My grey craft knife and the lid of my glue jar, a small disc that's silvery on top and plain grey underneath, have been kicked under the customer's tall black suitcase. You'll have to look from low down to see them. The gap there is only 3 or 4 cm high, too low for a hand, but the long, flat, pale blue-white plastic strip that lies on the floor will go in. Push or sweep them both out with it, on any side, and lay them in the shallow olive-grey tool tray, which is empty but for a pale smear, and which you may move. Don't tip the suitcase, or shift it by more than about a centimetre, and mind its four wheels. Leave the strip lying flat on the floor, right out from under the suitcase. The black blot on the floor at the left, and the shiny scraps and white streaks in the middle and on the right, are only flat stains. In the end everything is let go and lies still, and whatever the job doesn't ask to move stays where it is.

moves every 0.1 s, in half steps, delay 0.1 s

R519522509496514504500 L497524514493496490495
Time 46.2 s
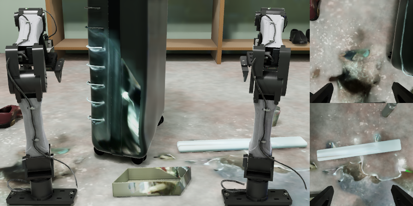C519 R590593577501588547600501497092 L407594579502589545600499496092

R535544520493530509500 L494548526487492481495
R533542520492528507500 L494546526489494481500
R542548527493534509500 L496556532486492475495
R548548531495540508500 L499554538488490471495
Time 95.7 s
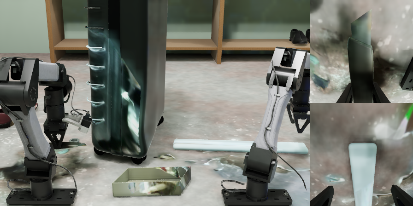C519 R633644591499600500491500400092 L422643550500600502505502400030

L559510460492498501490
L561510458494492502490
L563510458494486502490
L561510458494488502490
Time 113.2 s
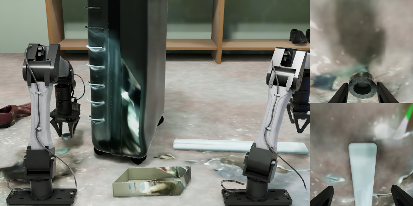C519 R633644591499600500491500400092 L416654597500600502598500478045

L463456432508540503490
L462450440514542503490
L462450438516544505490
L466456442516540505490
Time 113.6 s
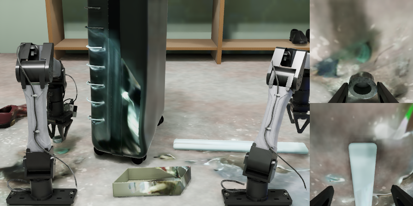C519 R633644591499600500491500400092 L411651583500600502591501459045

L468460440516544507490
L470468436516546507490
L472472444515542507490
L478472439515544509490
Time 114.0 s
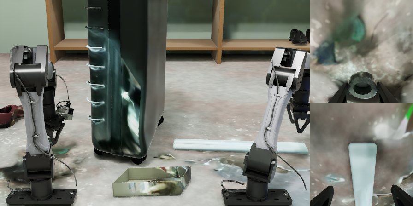C519 R633644591499600500491500400092 L407649571499600506582504444045

L484474437515550511490
L489478449511540509490
L495476448511544509490
L502478442509548509490
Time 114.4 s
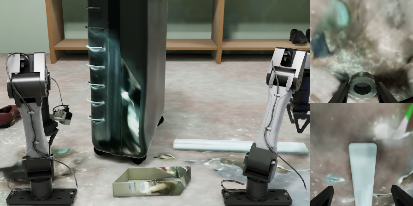C519 R633644591499600500491500400092 L405648562498599512570510429045

L515482429507554510490
L527480428507556510490
L544484441503558508490
L557488448500558506490
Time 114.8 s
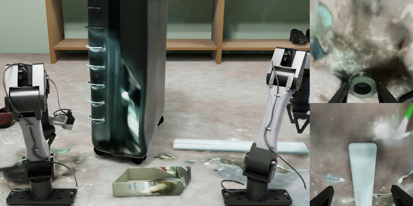C519 R633644591499600500491500400092 L408647553497598518551517416045

L570490461498556502490
L574490471496552500490
L580488475496550500490
L580488475498546498490
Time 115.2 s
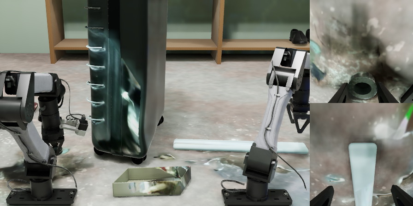C519 R633644591499600500491500400092 L420647549502598518521517404045

L551488479498526498490
L548488473498522498490
L554488468496524498490
L548486469498524498490
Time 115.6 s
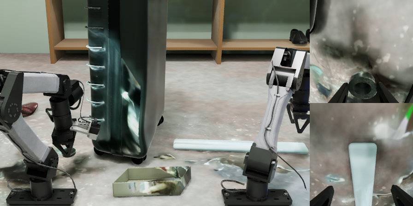C519 R633644591499600500491500400092 L431647546507599516499516401045

L548486465496522498490
L552484462496522498490
L548484465496522500490
L552482468496520500490
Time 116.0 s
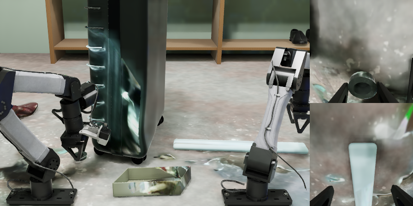C519 R633644591499600500491500400092 L441648540509599511481513403045

L560476474496518500490
L565472478498520500490
L573470481498518498490
L577470481500516498490
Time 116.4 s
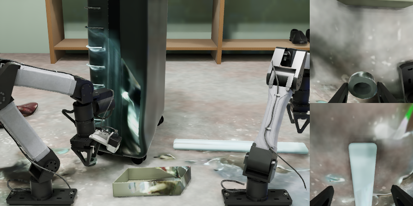C519 R633644591499600500491500400092 L450649534506600504466506406045

L585470478500518498490
L593472476500518498490
L595474478500516498490
L597476475500516498490
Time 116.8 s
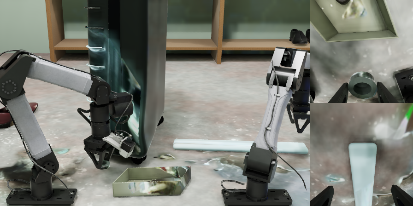C519 R633644591499600500491500400092 L461649529501600500453501411045

L596482473500516498490
L594486472500516498490
L586490474500514498490
L569500481502514496490
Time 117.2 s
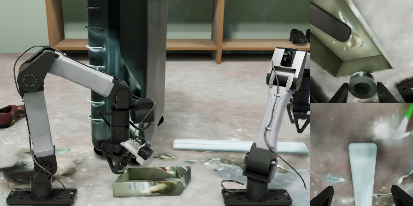C519 R633644591499600500491500400092 L475651523496600499444497417045

L553510488501514492490
L536502496501510492490
L526506500501506490490
L522518501499504490490
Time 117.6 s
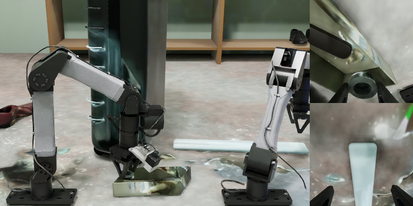C519 R633644591499600500491500400092 L479654521494600500440496420045

L522526501499504490490
L520532501499504490490
L520532501499504490490
L520536501499504492490
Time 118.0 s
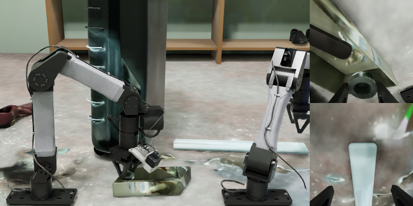C519 R633644591499600500491500400092 L479654521495600500440497420045

L518542501499504492490
L518546501500504494490
L518550501497504492490
L518554501498504494490
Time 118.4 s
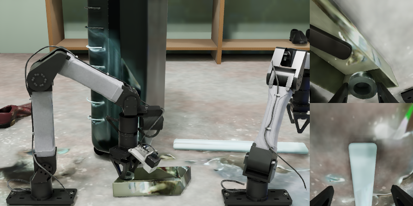C519 R633644591499600500491500400092 L479654521496600500439498421045

L518554501498504494490
L518550501498504494490
L520548501497504492490
L520548501497504492490
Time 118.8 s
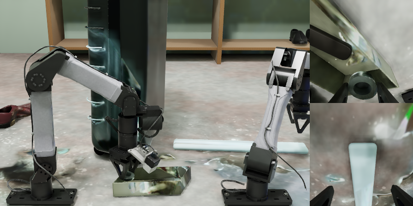C519 R633644591499600500491500400092 L479654521497600501439498421045

L520548501498504494490
L520546501498504494490
L520546501498504494490
L520546501498504494490
L520546501498504494490
L520546501498504494490
L520546501498504494490
L520546501498504494490
L520546501498504494490
L500500500500500500490
hold
L498498500
hold
L502494498498508502490
L510486497496516500490
L520486493496528500490
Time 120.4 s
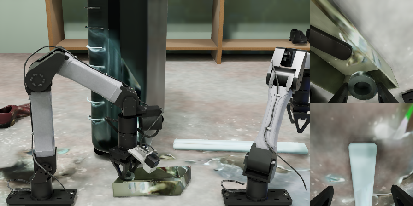C519 R633644591499600500491500400092 L479654521497600501439499421045

L531488490496536500490
L533492490498536498490
L531494490498534496490
L528504492498524494490
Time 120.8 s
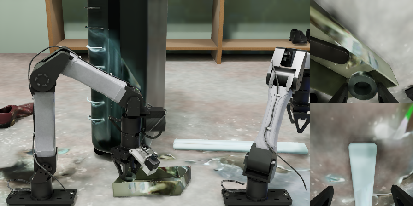C519 R633644591499600500491500400092 L481655520494600500429496430045

L520506497497516492490
L516498499497510492490
L508504497498508494490
L502506496498506496490
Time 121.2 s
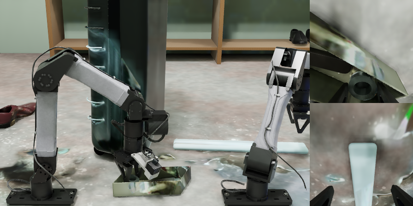C519 R633644591499600500491500400092 L483657519496600501425497434045

L500510496498506498490
L500506496498506498490
L502504496498506498490
L500508494496504498490
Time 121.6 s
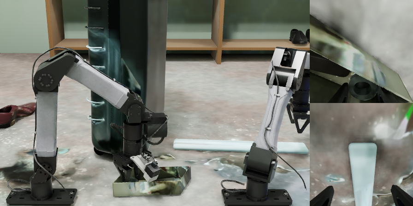C519 R633644591499600500491500400092 L483660520496600501424498435045

L497510492496504498490
L497506492494504500490
L497502490494504500490
L497500488492504501490
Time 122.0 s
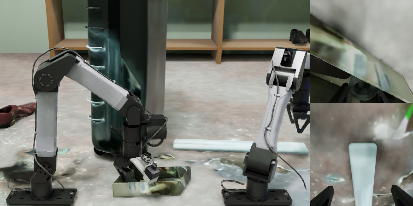C519 R633644591499600500491500400092 L483661520497600503424500435045

L497500488492504501490
L497500488492504501490
L497498488492504501490
L497498488492502501490
L497498488494502500490
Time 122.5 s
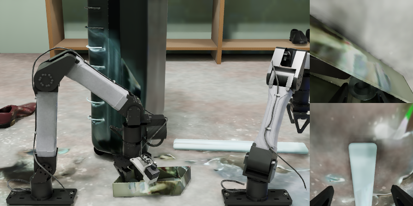C519 R633644591499600500491500400092 L483661520497600502423500436045

L495498490494500500490
L495498492
L496498496
L496498498
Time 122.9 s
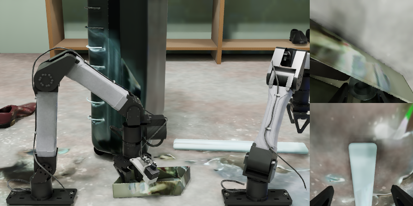C519 R633644591499600500491500400092 L483661519498600500423498436045

L496498500
L496498500
L496498500
hold
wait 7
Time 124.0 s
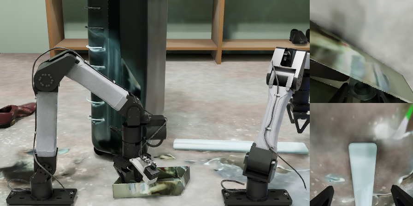C519 R633644591499600500491500400092 L483661519498600499423497436045

hold
L498498502502500502514
L498498502502500502510
L500498502502500500507
hold
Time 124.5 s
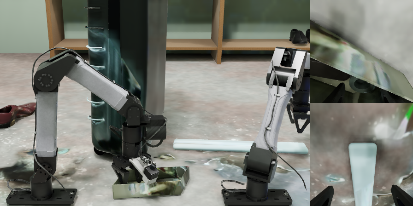C519 R633644591499600500491500400092 L482661519497600499423497436055

L504498504
L504498504
L504482504
L504466502
L506432504
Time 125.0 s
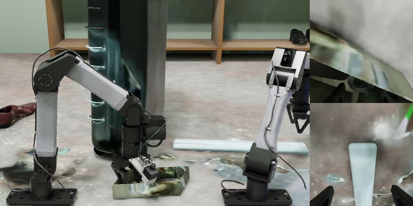C519 R633644591499600500491500400092 L481661518496600498423496436055

L512402503
L516378505502500494513
L512372505502500496513
L502390504502500500519
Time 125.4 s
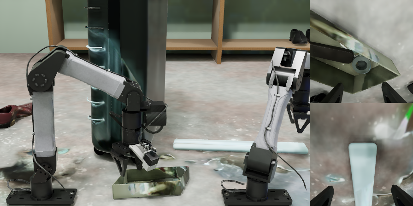C519 R633644591499600500491500400092 L483648518497600499423497436064

L496412502502502502512
L494446500502502504506
L498468502
L504480504
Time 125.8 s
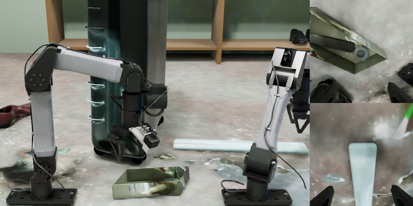C519 R633644591499600500491500400092 L482636518495600498423495436079

L510484505
L516484507503500492500
L516486507503500492500
L512492505502500494500
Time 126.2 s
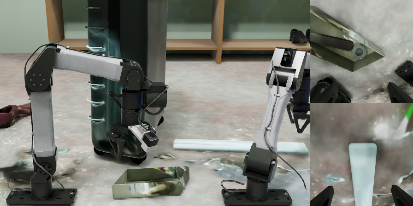C519 R633644591499600500491500400092 L482635518495600498423495436079

L508496505
L506498504
L504498504
L504498504
L504500504
L504500502
L504500502
L504500502
L504500502
L504500502
hold
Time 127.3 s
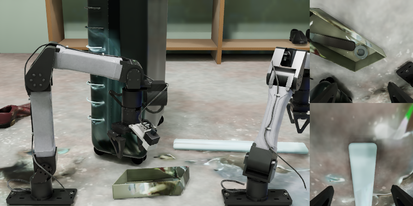C519 R633644591499600500491500400092 L482634518496600498423496436079

hold
hold
hold
hold
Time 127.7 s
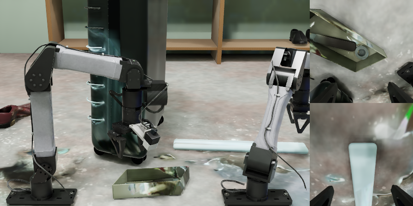C519 R633644591499600500491500400092 L483634518497600499423497436079

hold
hold
hold
hold
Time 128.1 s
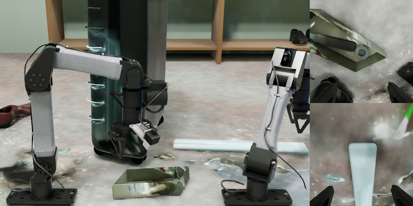C519 R633644591499600500491500400092 L483634518497600499423497436079

hold
hold
hold
hold
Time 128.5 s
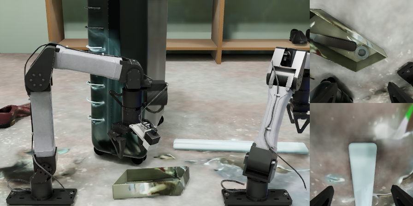C519 R633644591499600500491500400092 L483634518497600499423497436079

hold
hold
hold
hold
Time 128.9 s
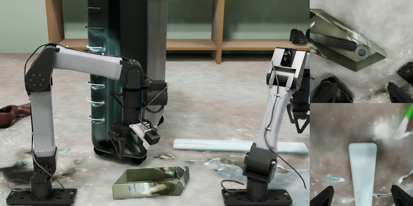C519 R633644591499600500491500400092 L483634518497600499423497436079

done
